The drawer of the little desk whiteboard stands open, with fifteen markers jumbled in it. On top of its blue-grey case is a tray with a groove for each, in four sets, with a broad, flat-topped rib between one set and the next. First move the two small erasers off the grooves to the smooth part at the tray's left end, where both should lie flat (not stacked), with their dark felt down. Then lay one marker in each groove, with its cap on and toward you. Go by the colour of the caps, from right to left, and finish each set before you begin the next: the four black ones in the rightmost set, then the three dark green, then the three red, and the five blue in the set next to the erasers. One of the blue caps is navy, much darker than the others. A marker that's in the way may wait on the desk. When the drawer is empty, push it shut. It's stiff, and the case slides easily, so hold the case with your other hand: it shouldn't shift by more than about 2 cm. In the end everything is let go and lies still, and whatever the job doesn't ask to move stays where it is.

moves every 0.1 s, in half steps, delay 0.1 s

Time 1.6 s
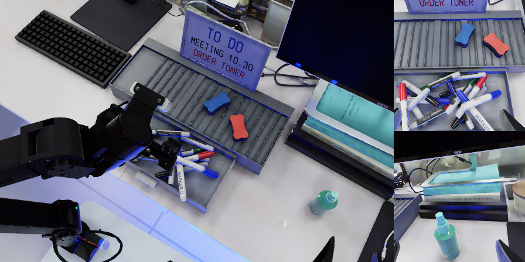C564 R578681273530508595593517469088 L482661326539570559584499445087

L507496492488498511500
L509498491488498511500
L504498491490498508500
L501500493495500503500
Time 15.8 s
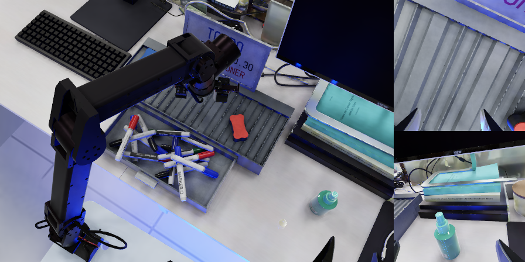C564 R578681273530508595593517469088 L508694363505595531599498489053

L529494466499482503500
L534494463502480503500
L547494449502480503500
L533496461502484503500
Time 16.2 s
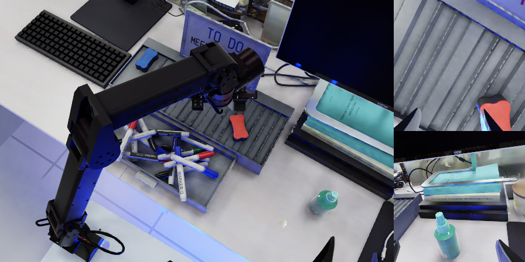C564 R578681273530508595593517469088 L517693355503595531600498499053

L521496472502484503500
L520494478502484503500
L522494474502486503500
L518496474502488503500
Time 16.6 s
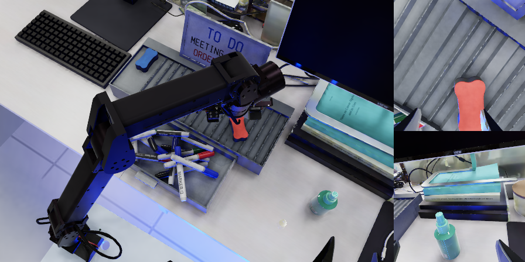C564 R578681273530508595593517469088 L523692349500595530600497507053

L507496484503490505500
L506496490503492505500
L504496491503494505500
L504496491502494503500
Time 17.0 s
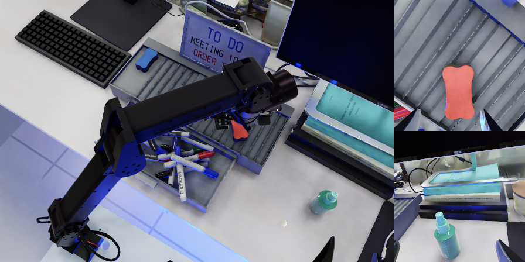C564 R578681273530508595593517469088 L526692346499595530599498511053

L502496492502494503500
L502496492502496503500
L504498491503496505500
L502498495505496504500
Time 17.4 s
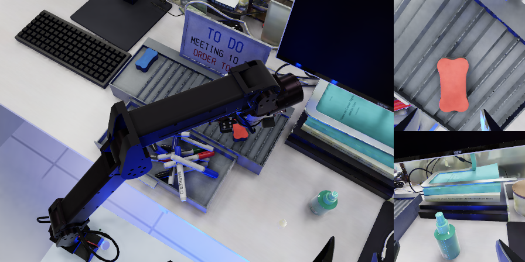C564 R578681273530508595593517469088 L528691345498595530599498513053

L495498498503498505500
L493496504
L493498504
L491500505
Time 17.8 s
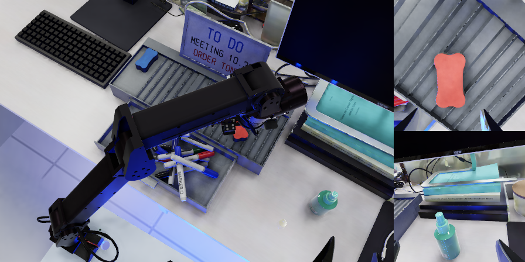C564 R578681273530508595593517469088 L529691344498595530599498514053

L491500505
L493498504
L497498502
hold
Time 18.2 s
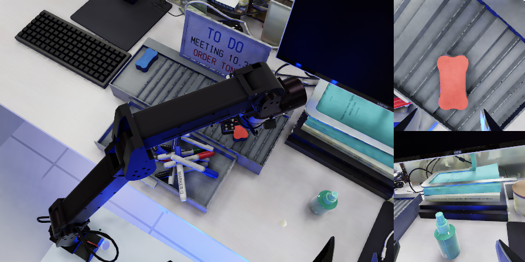C564 R578681273530508595593517469088 L528691344496595531599500514053

hold
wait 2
L501518506
L501536513
L501548518
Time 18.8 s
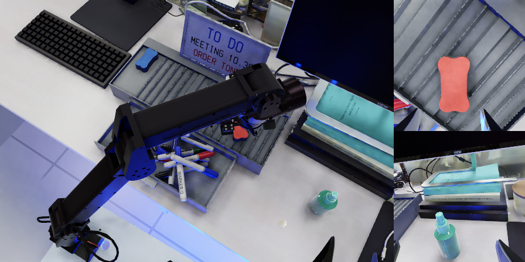C564 R578681273530508595593517469088 L527695345494595530599502515053

L503544521
L504534516
L505526513
L505516509
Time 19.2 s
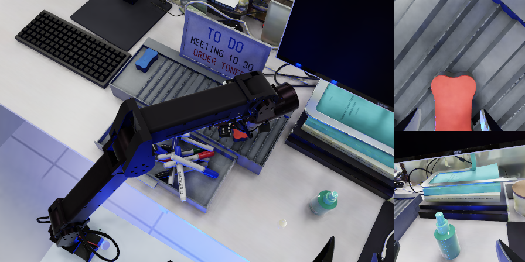C564 R578681273530508595593517469088 L527704348494595531599502515053

L505510509
L503504505500500496463
L503500501501500497463
L503496498501500497476
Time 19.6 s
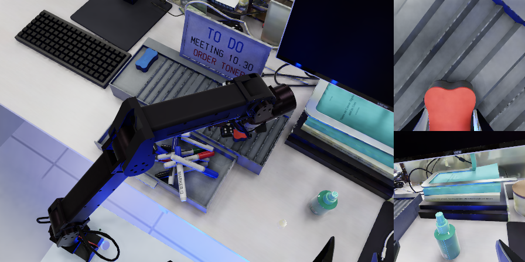C564 R578681273530508595593517469088 L527706349494595531599501515030

L504494500501500497487
L504494500501500497488
L503494501501500497488
L502476499
L502458499
L489438501
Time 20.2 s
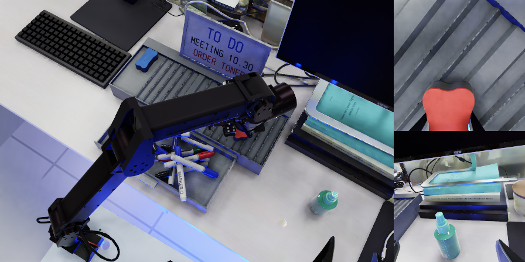C564 R578681273530508595593517469088 L528702349496595532599499515030

L478430505
L480454504
L487482501
L494502497
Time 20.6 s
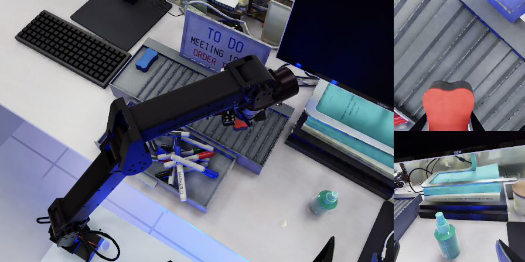C564 R578681273530508595593517469088 L526693350496595532599498516030

L496504497
L497504499
L497504499
L497504499
hold
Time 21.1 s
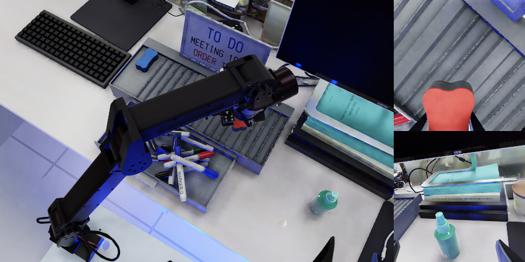C564 R578681273530508595593517469088 L525693350496595532599499516030

hold
hold
hold
L479500512500508500490
L456502524500514500490
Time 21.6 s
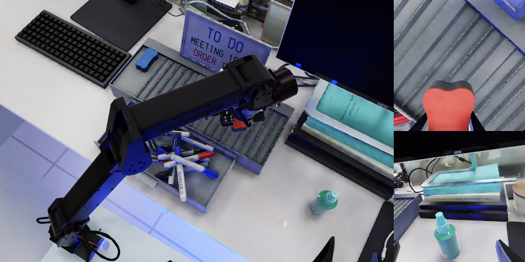C564 R578681273530508595593517469088 L524694350495595531599501514030

L442498536501518497490
L441496542503520496490
L442498539503522496490
L442500539503524498490
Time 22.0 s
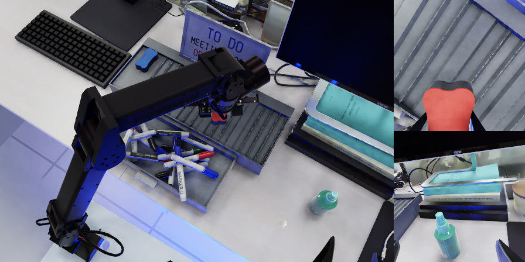C564 R578681273530508595593517469088 L510694357498595530600501504031

L443498541503524498490
L443498541503524498490
L466498526503516496490
L466498526503516498490
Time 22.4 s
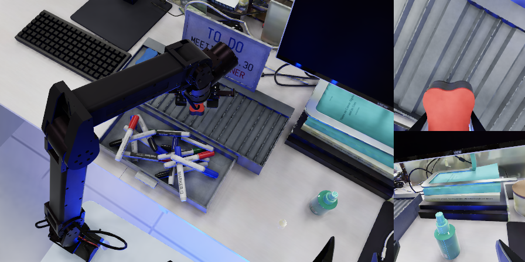C564 R578681273530508595593517469088 L500695363501595531600501493031

L456500529502520499490
L437500539502520499490
L463498528503514498490
L466498526503516498490
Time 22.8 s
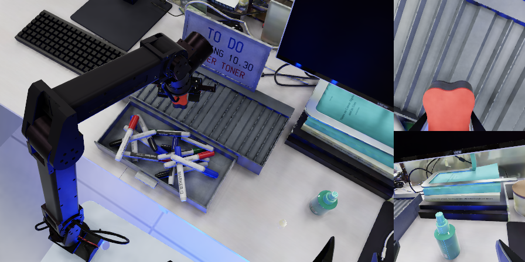C564 R578681273530508595593517469088 L488695368504595530599501483031

L457500530501520497490
L436500542502522499490
L463498528503516498490
L467498523503518498490
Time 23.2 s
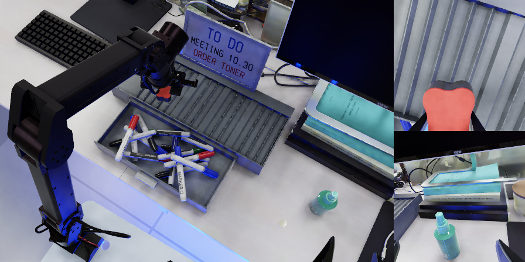C564 R578681273530508595593517469088 L479696374507595530596501473031

L456500529503520496490
L435500540502520499490
L463498528502516499490
L466498526502518499490
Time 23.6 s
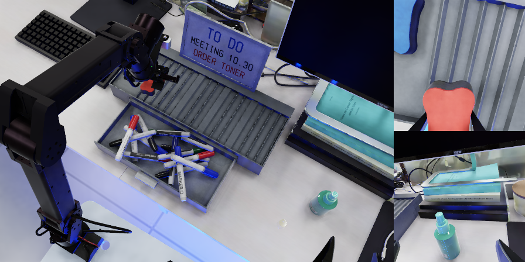C564 R578681273530508595593517469088 L469696379510595528593501464031

L457500530503520498490
L442500539503520498490
L466500526502516499490
L479510521501514497490
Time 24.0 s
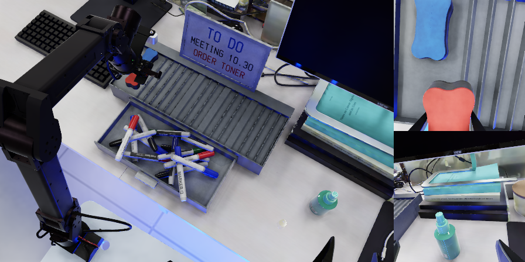C564 R578681273530508595593517469088 L459696383513595528590501455031

L482516517501512497490
L475518521502510499490
L480516518502510499490
L492510514501508497490
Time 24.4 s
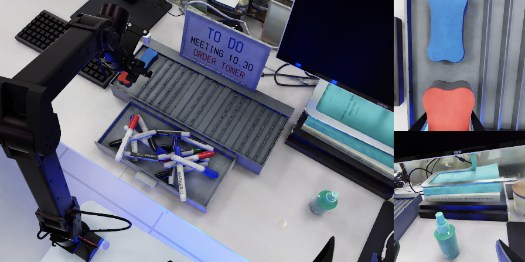C564 R578681273530508595593517469088 L456698386514595527587501451031

L499512510
L504516507
L504518507
L501518506
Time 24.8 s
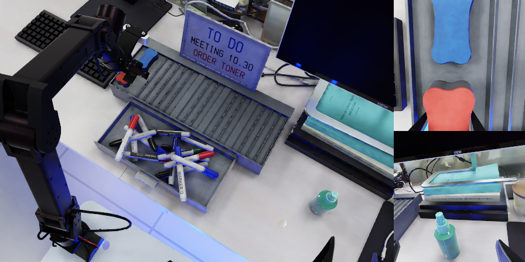C564 R578681273530508595593517469088 L454701386515595526586500448031

L501518506
L504516507
L506510506
L506504506
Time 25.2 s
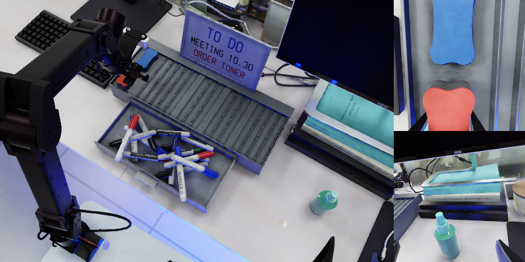C564 R578681273530508595593517469088 L454703387515595526586500448031

L505502504
L505502504
L505502504
L505502504
L504502503
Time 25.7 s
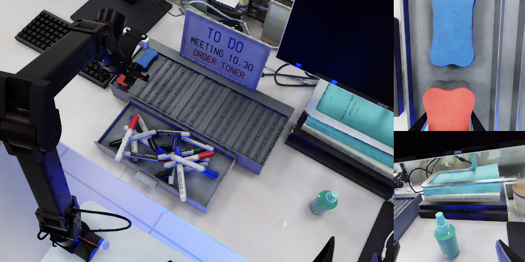C564 R578681273530508595593517469088 L454703387516595527586500448031

hold
L501508502
L500514500
L500514500
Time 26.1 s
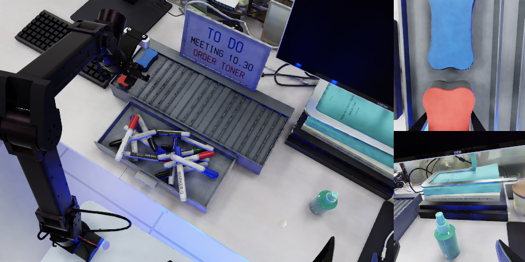C564 R578681273530508595593517469088 L454705387516595527586500448031

L501512502
L501512502
L501508502500502500515
L501502502500502500515
